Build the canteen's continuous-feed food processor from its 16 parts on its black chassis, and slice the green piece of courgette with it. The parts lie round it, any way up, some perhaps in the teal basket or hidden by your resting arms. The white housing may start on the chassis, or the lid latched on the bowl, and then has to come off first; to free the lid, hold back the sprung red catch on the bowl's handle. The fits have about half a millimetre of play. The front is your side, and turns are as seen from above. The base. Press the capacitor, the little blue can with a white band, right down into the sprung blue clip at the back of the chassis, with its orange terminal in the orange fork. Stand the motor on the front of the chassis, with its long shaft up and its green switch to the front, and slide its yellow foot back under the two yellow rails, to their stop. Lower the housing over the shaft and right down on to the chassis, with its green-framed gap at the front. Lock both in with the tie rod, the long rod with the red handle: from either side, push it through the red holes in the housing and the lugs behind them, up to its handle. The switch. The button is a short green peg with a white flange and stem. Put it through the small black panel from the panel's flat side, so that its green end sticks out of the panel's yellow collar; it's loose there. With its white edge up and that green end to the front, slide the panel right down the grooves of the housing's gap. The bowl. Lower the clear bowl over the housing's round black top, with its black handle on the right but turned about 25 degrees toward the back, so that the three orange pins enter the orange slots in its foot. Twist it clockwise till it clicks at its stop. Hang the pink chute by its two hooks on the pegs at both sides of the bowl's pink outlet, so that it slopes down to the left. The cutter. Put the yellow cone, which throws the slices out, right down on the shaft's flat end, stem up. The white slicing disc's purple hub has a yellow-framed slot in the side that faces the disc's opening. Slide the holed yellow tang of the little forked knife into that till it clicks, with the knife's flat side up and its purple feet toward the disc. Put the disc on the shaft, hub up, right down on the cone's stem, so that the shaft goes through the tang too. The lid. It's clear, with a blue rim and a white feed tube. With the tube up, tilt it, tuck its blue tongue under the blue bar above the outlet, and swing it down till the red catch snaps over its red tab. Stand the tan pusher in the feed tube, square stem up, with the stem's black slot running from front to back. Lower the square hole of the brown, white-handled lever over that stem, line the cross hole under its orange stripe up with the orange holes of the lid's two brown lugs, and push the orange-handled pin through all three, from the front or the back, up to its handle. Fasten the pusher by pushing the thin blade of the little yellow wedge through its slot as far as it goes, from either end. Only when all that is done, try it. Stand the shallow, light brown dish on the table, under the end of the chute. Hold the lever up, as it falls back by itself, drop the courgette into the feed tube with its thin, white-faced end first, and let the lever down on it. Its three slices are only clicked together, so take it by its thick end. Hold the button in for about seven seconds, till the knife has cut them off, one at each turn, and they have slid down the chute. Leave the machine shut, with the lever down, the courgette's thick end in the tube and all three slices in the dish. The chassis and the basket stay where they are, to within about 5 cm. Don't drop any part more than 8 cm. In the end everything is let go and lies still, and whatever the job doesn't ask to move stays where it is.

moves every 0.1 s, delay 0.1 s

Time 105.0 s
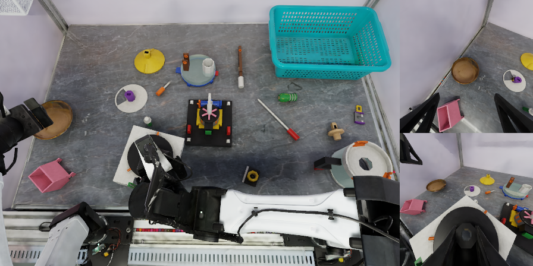C567 R464636295448539576584508554030 L386625314463571560585500553095

R505475494502499509490 L511505503502506499500
R501472495501499506490 L514507503502508499500
R502475495500499504490 L515508504502508499500
R502478495500499502490 L514507505502508499500
R502481495 L513506505502508499500
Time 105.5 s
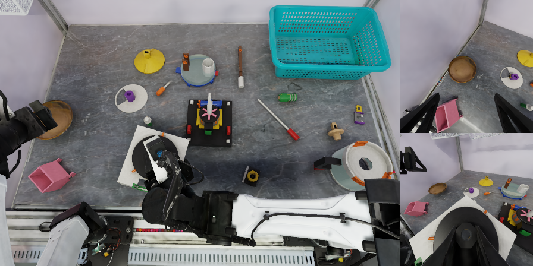C567 R467635295446535577584511554030 L388626315467571562587498549095

R502481494499499501490 L512505505503507499500
R502480494499499501490 L512505505503507499500
R501478495 L512504504503507500500
R500477495500499503490 L509503504502505500500
R498476496500499504490 L506502503502504500500
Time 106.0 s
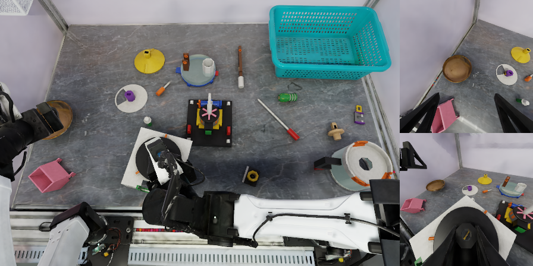C567 R469636294448538576584508553030 L392628315472571565590496543095

R498476496500499504490 L504502503502503500500
R498476496500499504490 L503502502
R497476496500499505490 L503502502
R497479497500499505490 L503502501
R498487498 L502501501
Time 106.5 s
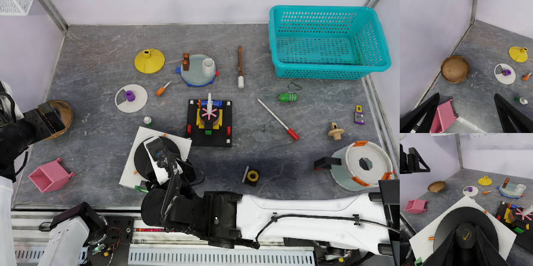C567 R468632293447537576584510554030 L393628316473570566591495542095

R500497499
R500503499
R500504500
R500503500
R500502500
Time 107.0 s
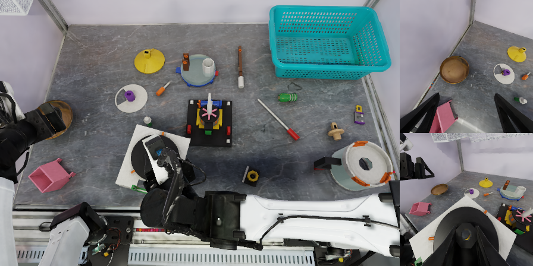C567 R468629293446536576583512554030 L393628316474569567591495540095

R500502500
R500502500
R500502500
R500502500
R500502500
R500502500
hold
R500502500
R500502500
hold
R500502500
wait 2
R503498499 L514507502501507498500
R507494498 L527514505503515497500
R508494498 L528514505503515497500
R511490496 L532512507504517496500
R513488495 L535510509506519496500
R512491496 L530508509505517497500
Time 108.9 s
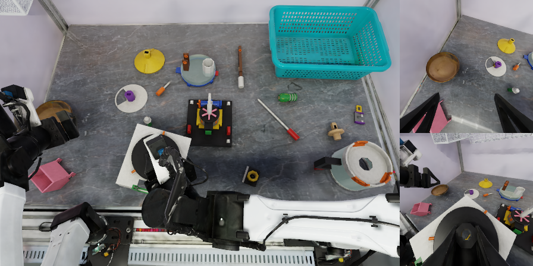C567 R469627293445536576583512554030 L402634316487569571596491527095

R514492496 L533509508505518496500
R515493496 L536508509506520496500
R514495497 L532507507506517496500
R515493497 L535508506506518496500
R516492497 L538507506506519495500
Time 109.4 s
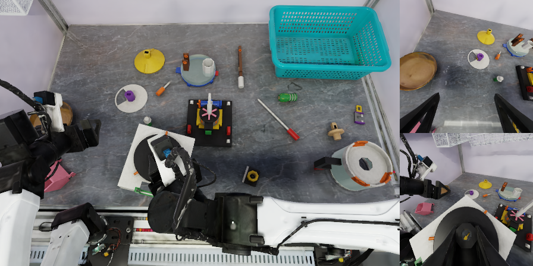C567 R472623291444536575582513555030 L415641318507567574599485504095

R515494497501501497490 L533506506505517496500
R515493497501502497490 L535506505505518495500
R516493498501502498490 L537506505506519495500
R514494499 L534506504505517495500
R515490498 L536507503505518495500
